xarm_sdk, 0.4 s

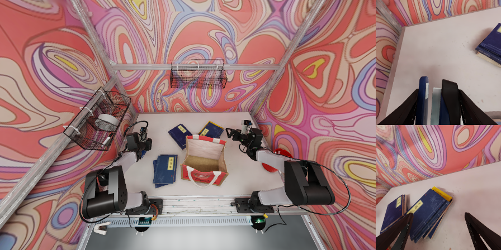R 427 -255 158, 89 30 -34, 16 -91 -38, 93. L 379 360 99, 76 1 -66, -10 -99 -13, 67. Camera -50 65 798, 64 -1 -77, -1 -100 0
right.set_servo_cartesian([426.9, -254.9, 158.1, -131.7, -59.2, -34.0])
right.set_gripper_position(850)
left.set_servo_cartesian([379.4, 359.7, 98.6, -169.0, -48.1, -14.1])
left.set_gripper_position(614)

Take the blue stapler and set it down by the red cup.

right.set_servo_cartesian([429.4, -190.1, 204.2, -114.8, -44.9, -34.3])
left.set_servo_cartesian([404.4, 275.9, 162.0, -212.6, -44.4, 15.5])
left.set_gripper_position(248)
